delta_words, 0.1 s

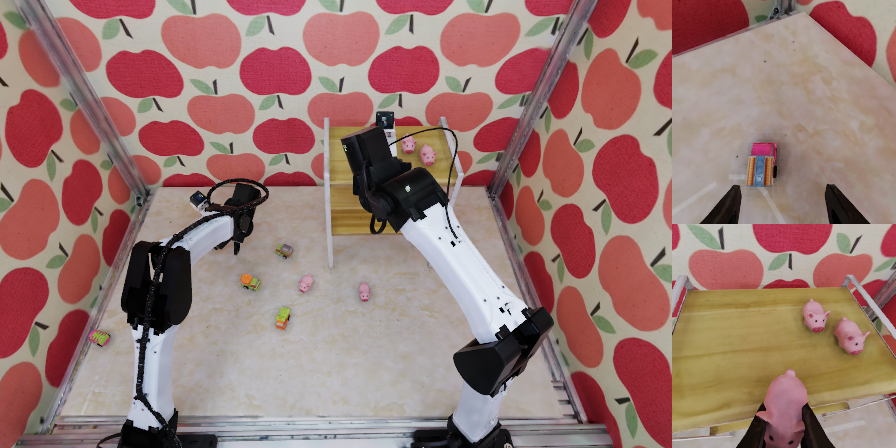R 96 502 548, 18 49 85, 98 -8 -16, 23. L -339 808 635, -60 65 47, 57 -7 82, 60. Camera 890, 0 78 63, 100 0 0

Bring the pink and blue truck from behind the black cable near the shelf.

R left 17 up 11 away 37 tipaway 3 ccw 7 tipleft 4 close 4 L left 11 down 17 near 11 tipnear 3 ccw 2 tipleft 4 open 1
